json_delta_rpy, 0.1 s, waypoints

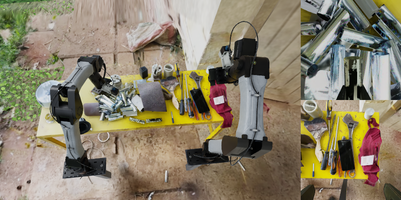R 275 -354 299, 44 0 -90, 2 -100 1, 92. L 367 179 70, -21 -27 -94, -81 59 1, 17. Camera -133 -22 948, 45 -3 -89, -9 -100 -2

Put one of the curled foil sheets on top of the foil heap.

{"right": {"position": {"x": 0.0, "y": 0.0, "z": 0.1}}, "left": {"position": {"x": -0.4, "y": -0.1, "z": -3.2}, "rotation": {"roll": 0.0, "pitch": 0.0, "yaw": -0.2}, "grip": 0.34}}
